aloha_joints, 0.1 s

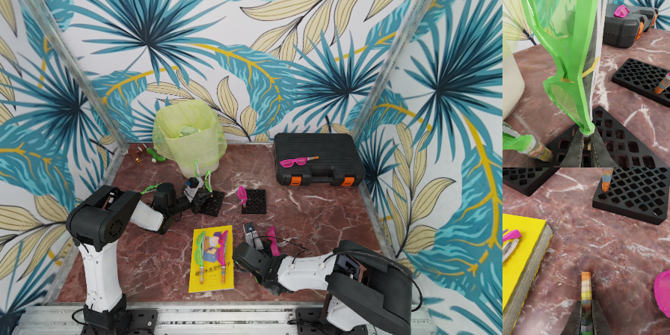R joints 61 89 26 9 30 32, 222 -74 18, 66 21 -72, 31 -95 2, 10. L joints -13 123 44 59 37 12, 426 95 41, 57 -77 -28, -80 -60 2, 10. Camera -33 -62 793, 62 -2 -79, -1 -100 1
[-0.235, 2.139, 0.767, 1.031, 0.650, 0.210, 0.11, 1.067, 1.553, 0.461, 0.155, 0.526, 0.562, 0.11]

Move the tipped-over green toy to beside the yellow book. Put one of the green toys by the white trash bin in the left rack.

[-0.235, 2.139, 0.764, 1.030, 0.650, 0.209, 0.00, 1.067, 1.538, 0.462, 0.167, 0.533, 0.568, 0.00]
